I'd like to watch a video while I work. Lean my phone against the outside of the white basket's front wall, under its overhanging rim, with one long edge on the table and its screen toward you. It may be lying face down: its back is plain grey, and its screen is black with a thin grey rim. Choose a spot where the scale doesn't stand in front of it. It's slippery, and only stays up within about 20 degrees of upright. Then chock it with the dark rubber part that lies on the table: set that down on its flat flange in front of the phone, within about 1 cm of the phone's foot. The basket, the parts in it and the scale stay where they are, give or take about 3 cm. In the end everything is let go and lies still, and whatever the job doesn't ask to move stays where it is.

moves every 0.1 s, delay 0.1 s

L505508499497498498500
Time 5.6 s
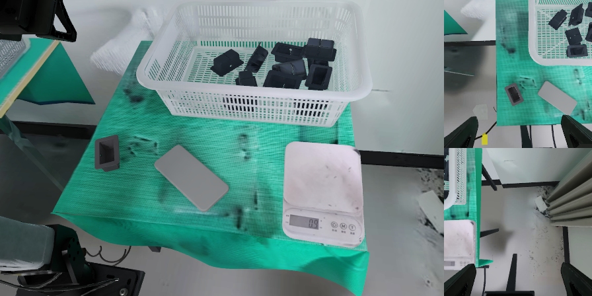C553 R601567319508590542598499482092 L430566352507588547598502482092

L510515498495495496500
L520532495489489493500
L529544493485483491500
L533552490483476491500
L533555489482470493500
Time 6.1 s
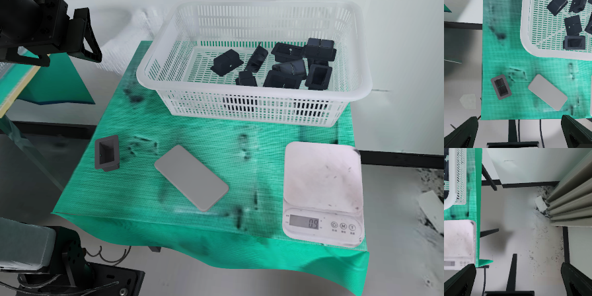C553 R601567319508590542598499482092 L440580349510594531599492492092

L533556488482466495500
L533557488482463497500
L534557487483461499500
L535556487484461501500
L536556486487462502500
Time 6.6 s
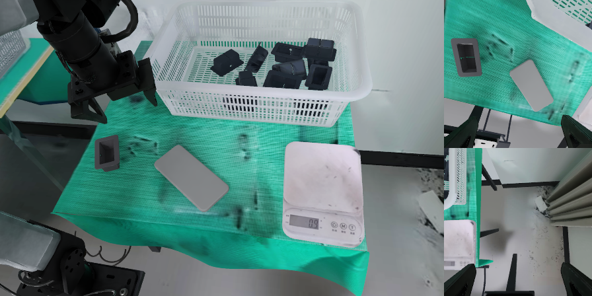C553 R601567319508590542598499482092 L456605343506600508595492530092

L536556486488463504500
L532556486491467505500
L528556487493471506500
L517551490496478505500
L509545494498484505500
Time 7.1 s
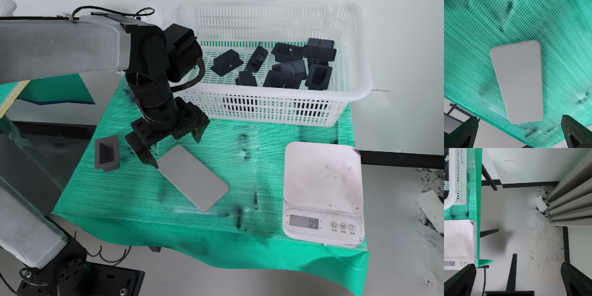C553 R601567319508590542598499482092 L471629337500600495580503561092

L501531497500490504500
L498521499500494503500
L498510500501497502500
L499505502
L499503502
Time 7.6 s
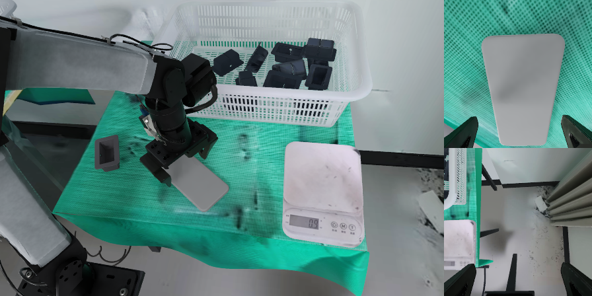C553 R601567319508590542598499482092 L471637336499600493574505567092

L499503502
L499503502
L499503502
L498502501
hold
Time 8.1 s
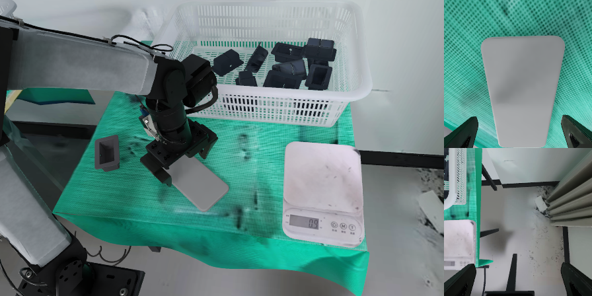C553 R601567319508590542598499482092 L471638336498600494574506567092

hold
hold
hold
L502501500
L503502500
L504504500
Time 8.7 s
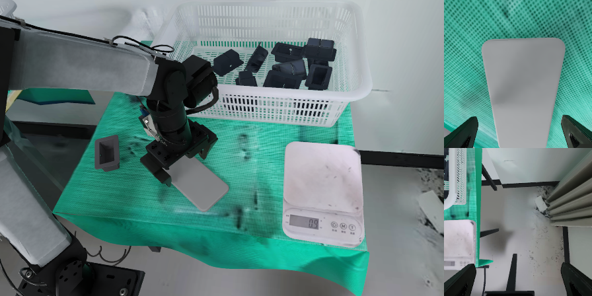C553 R601567319508590542598499482092 L471638336497600495574506567092

L505505500
L504507500
L502508499
L500509499
L500509499
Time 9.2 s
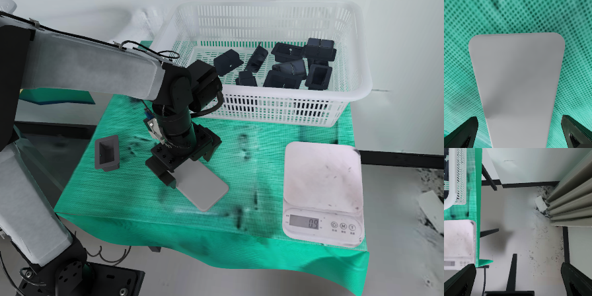C553 R601567319508590542598499482092 L473641336497600495574505567092

L500507499
L499505499
L500502500
L500501500
hold
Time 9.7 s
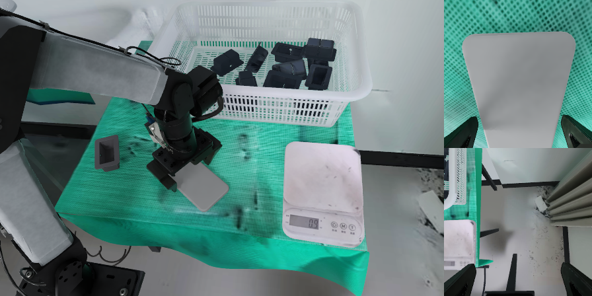C553 R601567319508590542598499482092 L472643336497600495574506567092

hold
L500500500500500500495
L500500500500500500495
hold
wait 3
L500500500500500500474
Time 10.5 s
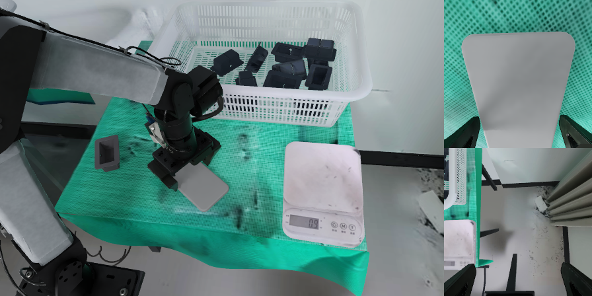C553 R601567319508590542598499482092 L472643336497600495574506567088

L500500500500500500474
L500500500500500500487
L500500499500500500486
L500500500500500500486
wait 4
R492503501500497498494 L500497500
R484506502501494497494 L500493500
R466512504503487492489 L501484501
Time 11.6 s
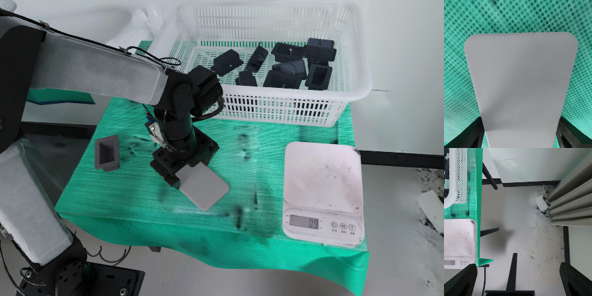C553 R599569320507591541599499486087 L472643336497600495574505567077

R454513503505483488492 L501475501
R445518501507479485489 L506469502499500499490
R447523502508478484492 L514463507500499496490
R449529502508477483488 L523463507498498495490
R450530502509477482492 L527467500493496495490
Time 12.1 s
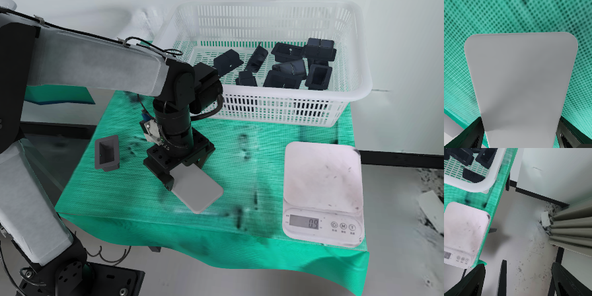C553 R574580322504586551596482521068 L470637333490599486573517566077

R451531501511476480489 L529473494488495496490
R451529501513475480492 L530478490485493497490
R452528499514474479488 L529480488485492498490
R452527497515474479491 L529478488485492498490
R451526493517474479487 L526481491489493497490
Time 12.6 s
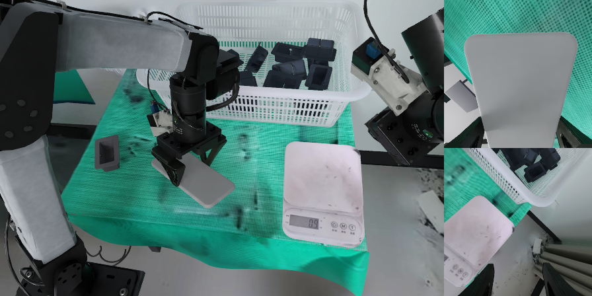C553 R548596322497576565573457553049 L477629328485593466567535565077

R450525490518474479491 L523484494492493496490
R450526485519475479492 L517487497495495496490
R451526482520476479495 L514489500497496495490
R452523478521477481500 L512491501499497495490
R454520475522477482500 L511491501499498495490
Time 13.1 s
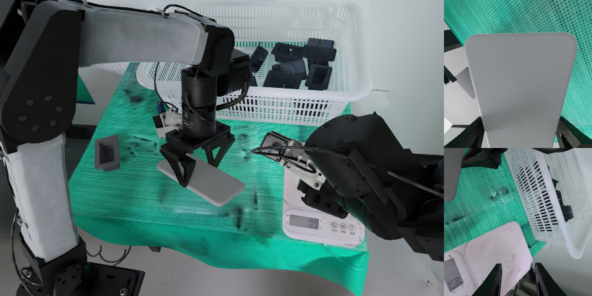C553 R523609315480558579539431561037 L480628326486590459564540566077

R457517473522479483500 L510491502499498495490
R459516473522481484500 L510491502500498495490
R465513478521484486500 L508493501500498496490
R470512482520487488500 L505495500
R480509490516491490500 L503496501
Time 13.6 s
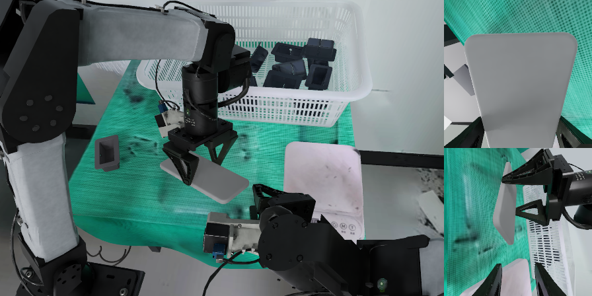C553 R504615305461539583516414548037 L482627326490590458564538567077

R488508494512494490500 L502497501
R496504498507498493500 L500498501
R499500499505499495500
R500498499503500498500
R500497499
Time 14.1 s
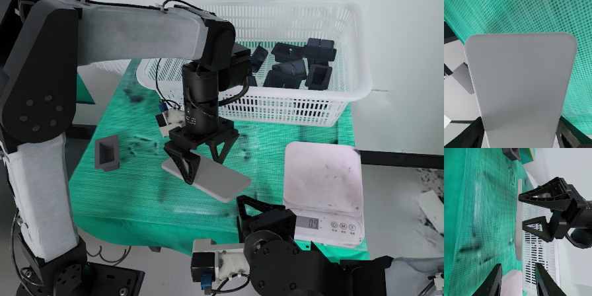C553 R500618303457533584505408538037 L482626326491590458564538567077

R500498499
R500498500
hold
hold
hold
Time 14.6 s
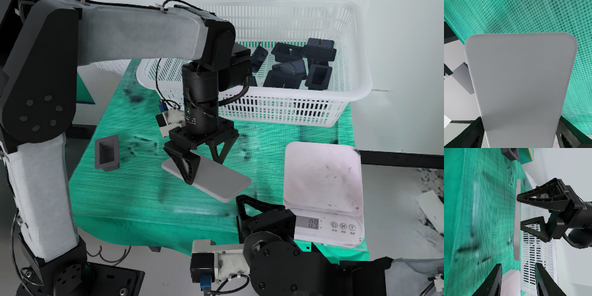C553 R500618303458532585505407537037 L482626326491590458564538567077

hold
R498501502
R496503504500501501500
R492506510500501502500
R489506515
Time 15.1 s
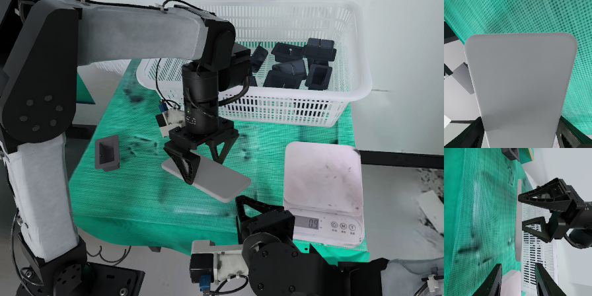C553 R499619303458531585505407537037 L482626326491590458564538567077

R487504518
R485500521501500503500
R482496521501499504500
R482498521500498503500
R484497518499498502500
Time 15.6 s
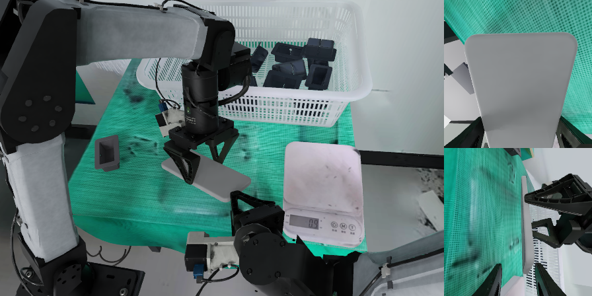C553 R497623308460531586506407536037 L482626326491590458564537567077

R485495515499498503500
R487494510500498503500
R490494508500498503500
R491493507500498503500
R491492507500499503500
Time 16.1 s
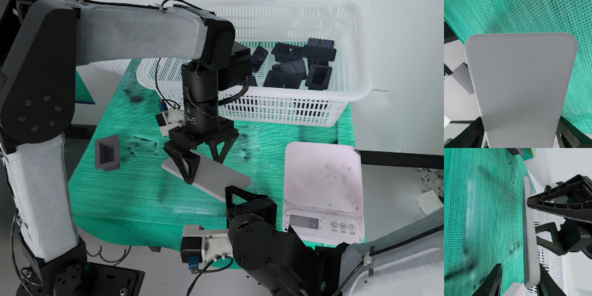C553 R495624311459531586505407536037 L482626326491591458564537567077

R492492506500499503464
R492492506500499504463
R495497503499499501488
R496501501498498500492 L502500498
R496500501498498500492 L502500498
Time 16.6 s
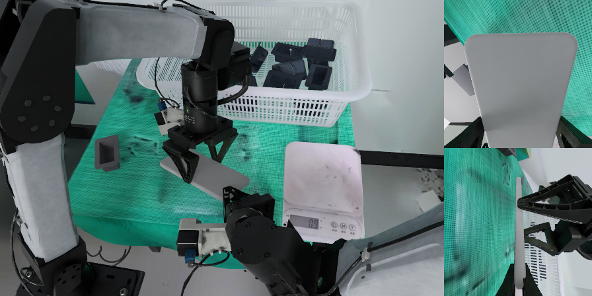C553 R494622313460529587507407535009 L482626327490591460564537567077

R497500500499498501492 L503500497
R497500499 L503500497
R497500499 L503500497
R498500499 L503500497
R498500499 L503500497
R498500499 L503500497
R498500499 L503500497
R498500499 L503500497
R498500499 L503500497
R498500499 L503500497
R498500499 L503500497
R498500499 L503500497
R498500499 L503500497
R498500499 L503500497
R498500499 L503500497499500499516
R498500499 L503500497498500499516
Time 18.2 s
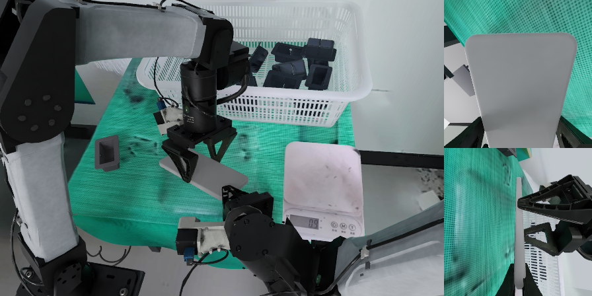C553 R493622313459530586507407535009 L482626327490591459564537567078

R498499499 L501500498499500500512
R502494501502503502492 L493502506502501503500
R504494503502504501492 L490503509503501504500
R504494503502504501492 L491503509503501504500
R504494503502504501492 L493495511503501504500
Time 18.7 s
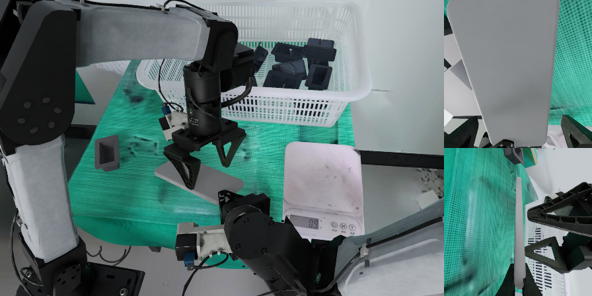C553 R492624312455533583504408538009 L485625324494590456565537566092

R503494502502504501492 L495487514503501503500
R502495502502503502492 L491479519502502501500
R501496501 L485475522501503499500
L467485524500508496500
L453495524500512493500
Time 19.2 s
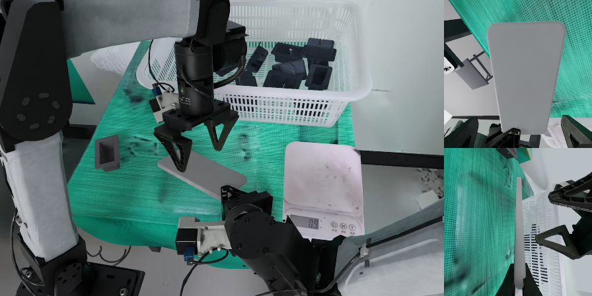C553 R493622313458530586508407536009 L480616330494590457564537567092

R500502503496499503492 L440505522500518490494
R501504507493499506492 L433511516500523489494
R501506514487499514492 L434515517502527488495
R502505522481499521492 L436517520504530487500
R502505524476499526492 L436517522506532488500
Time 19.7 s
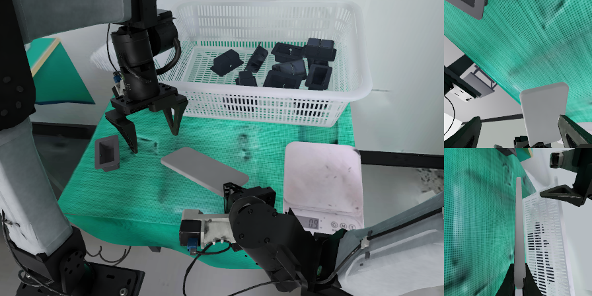C553 R495625318458534584517412544009 L455617341502592460578523557085

R499503522473498530492 L435516523507533488500
R495496519472497534492 L436515521507533490500
R492490518472497536492 L438515519507532491500
R492486517472497537492 L451515513505528494500
R493484517471497537492 L463515509503524496500
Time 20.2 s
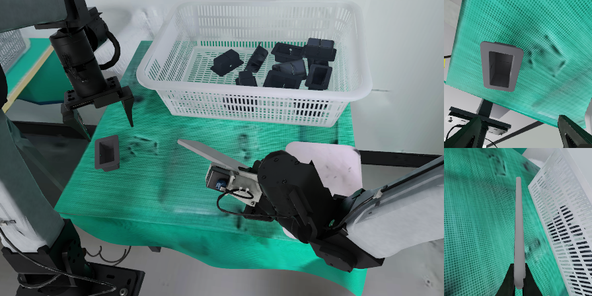C553 R500629328450546574547443567009 L430620351506596471593505535085

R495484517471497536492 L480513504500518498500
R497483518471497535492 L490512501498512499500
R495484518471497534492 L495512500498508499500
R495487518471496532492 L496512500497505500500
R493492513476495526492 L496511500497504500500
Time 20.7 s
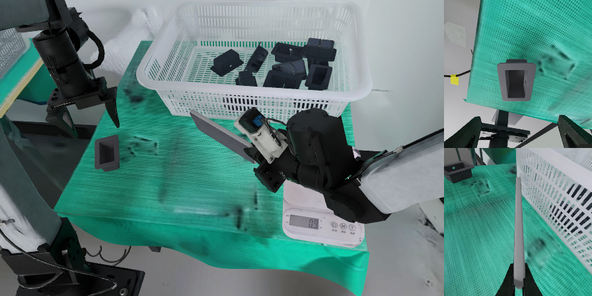C553 R503625340437546562567491574009 L426621352504596473597502523085

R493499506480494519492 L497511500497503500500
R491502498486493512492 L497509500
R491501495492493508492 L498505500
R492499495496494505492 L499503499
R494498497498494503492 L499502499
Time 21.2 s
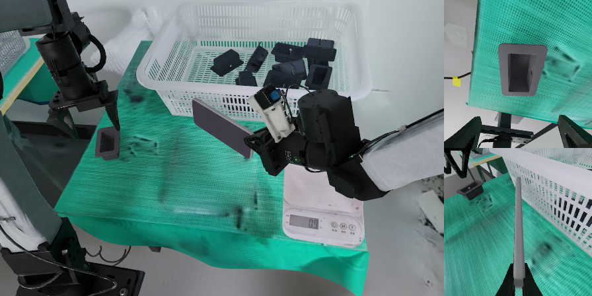C553 R503625342430546555566513574009 L426623352504596471598502520085

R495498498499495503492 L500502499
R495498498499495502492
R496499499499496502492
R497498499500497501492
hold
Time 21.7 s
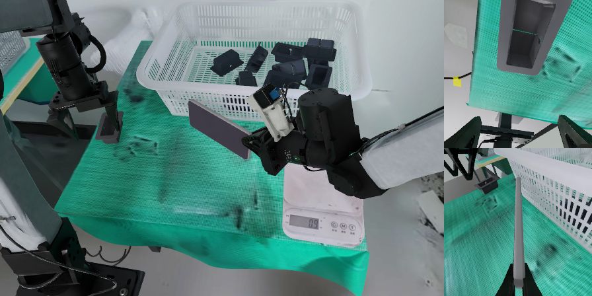C553 R502624342427544552563516576009 L425624352504596471598502520085

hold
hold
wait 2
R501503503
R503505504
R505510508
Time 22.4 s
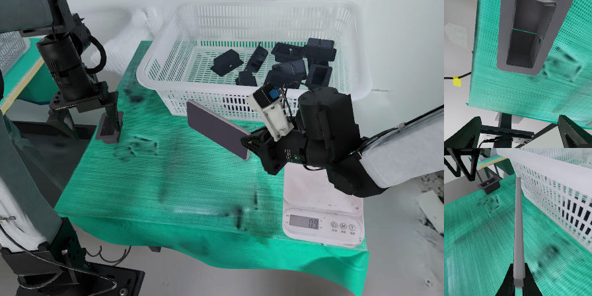C553 R502624342426545551563516576009 L426624352504596471598502520085

R506512511
R505512511
R504510510
R501507506
R499504503
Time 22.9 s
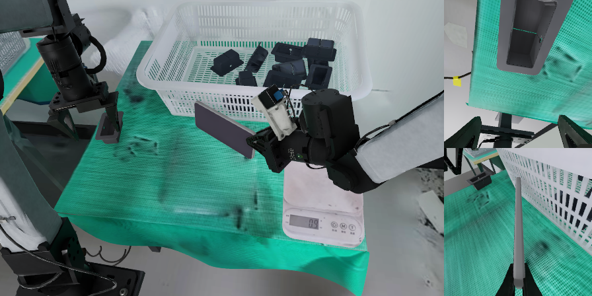C553 R504630346427546551563517576009 L426624352504596471598502520085

R500503502
R500502501
hold
hold
hold
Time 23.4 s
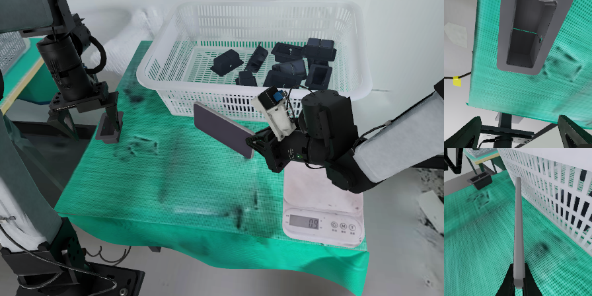C553 R504631347426545551563517576009 L426624352504596471598502520085

hold
hold
R501502500
R501502500
R501502500
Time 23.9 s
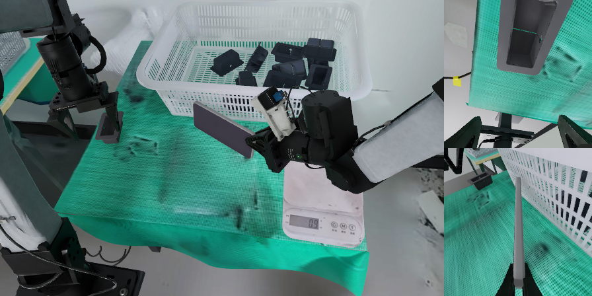C553 R504631347426544551562516577009 L426624352504596471598502520085

hold
R501502500
R501502500
R501502500
hold
R501502500
hold
R501501500500500500522
R501501500500499500522
R501502499499499499515
R500503498
R499502498
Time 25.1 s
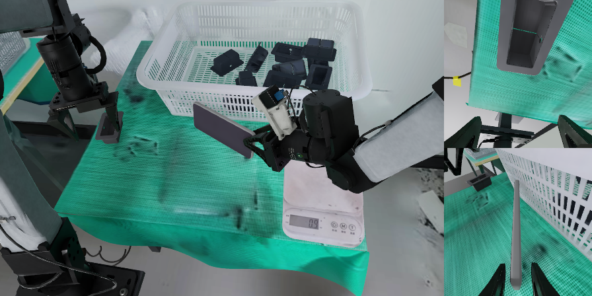C553 R504631347426544551563515576029 L426624352504596471598502520085

R499501498
R501498497 L500500504500501500500
R504496495 L499500508500502500500
R509492492 L498499518501506500500
R515487488 L497496530503509500500
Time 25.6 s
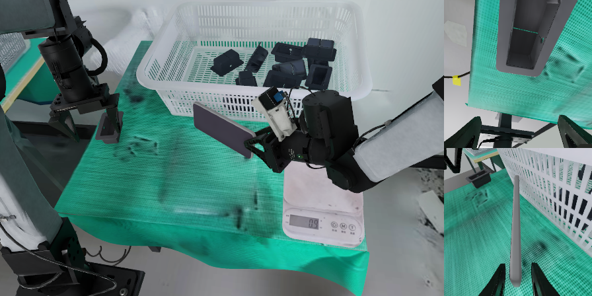C553 R505631347427545551563516576029 L425626353504595469598502520085

R520482482 L496494536503512500500
R522479479 L495494537503514501500
R523477477 L494495536503515501500
R523476476 L494495535503515501500
R519478479 L496495529503514501500
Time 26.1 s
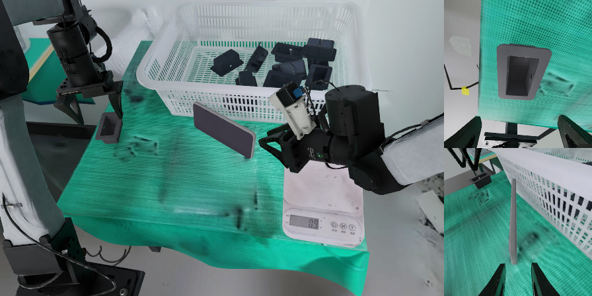C553 R513625343428546552564516575029 L424626365502595470599502510085

R514482482 L497495522502512501500
R509491485 L499494513502509501500
R505498487 L499494509502507501500
R503501488 L500494507502505501500
R503501489 L500494507502505501500
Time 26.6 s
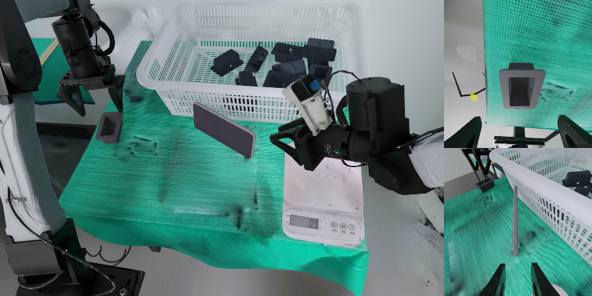C553 R517620340427544552563515576029 L423626370499595470600502502085

R503501490 L500494506502504501500
R503500490 L501494505502504501500
R502499493 L501495504502503500500
R501499496 L500497502
R500500498 L499498502
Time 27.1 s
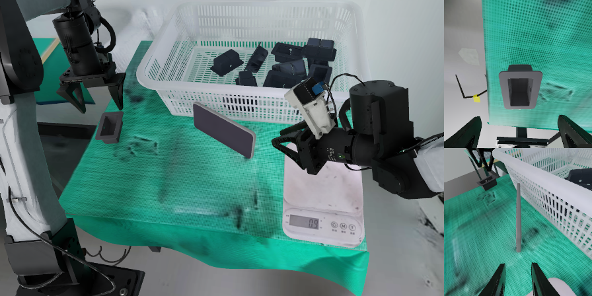C553 R517620338426544551562516577029 L423625371498596471600502499085

hold
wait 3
L500504497499500500500
L501507494
L502515491
L502522488
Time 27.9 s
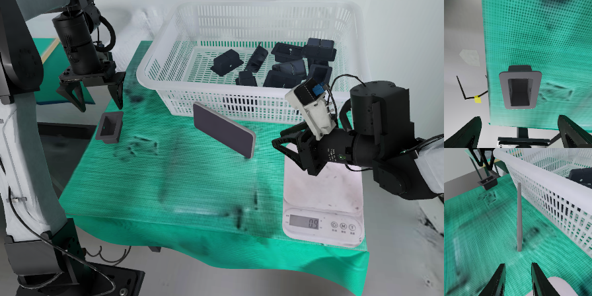C553 R517620338426545550562516577029 L423627371498596472600502498085

L502523488
L502520491
L502517492
L502517492500500500500
L502514493
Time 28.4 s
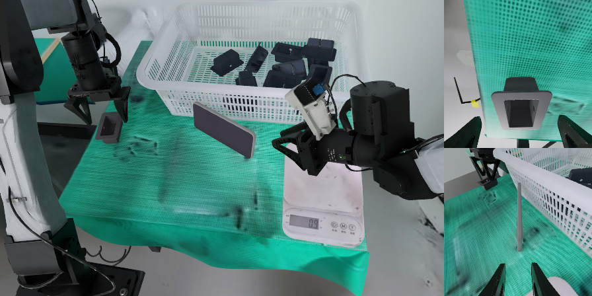C553 R517620338426545550562516577029 L423635370498596472600502498085

L502510494500500500500
L502506495
L502505494
L502503494
L502503495
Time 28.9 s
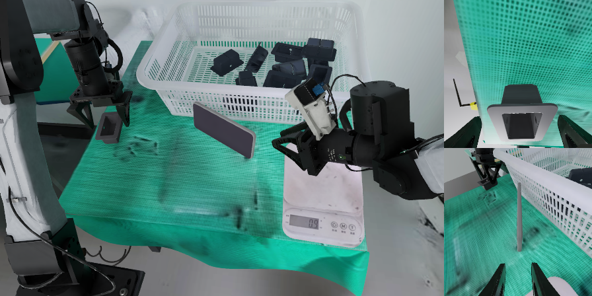C553 R517620338426545550562516577029 L423637370498596472600502498085

L502503494500500500495
L502502494500500500495
L502500495
L501496500
L500496501
L500495502
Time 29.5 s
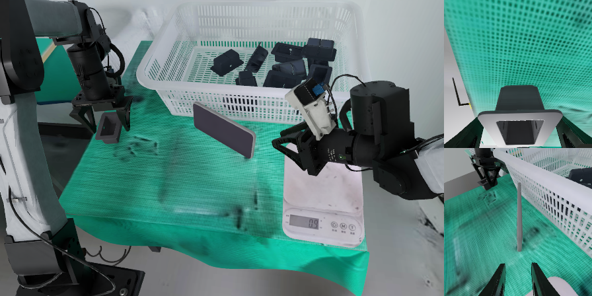C553 R517620338426545550562516577029 L423639368498596471600502498080

L500496501501500500464
L500497501501500500464
L500499501501500500483
L500499500500500500491
L500499500500500500491
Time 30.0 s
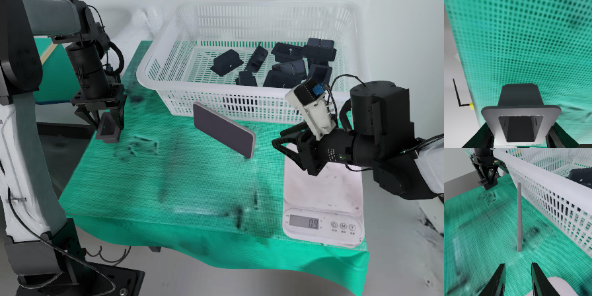C553 R517620338426545550562516577029 L423638368497596472600502498053

L500499500500500500491
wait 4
R496500498496501502511 L500494502
R492499495492502504511 L500488503
R482498491482505508516 L502476504502499498490
R472496488474507511511 L505466508505498497490
R464489491469510514516 L513462506512496490490
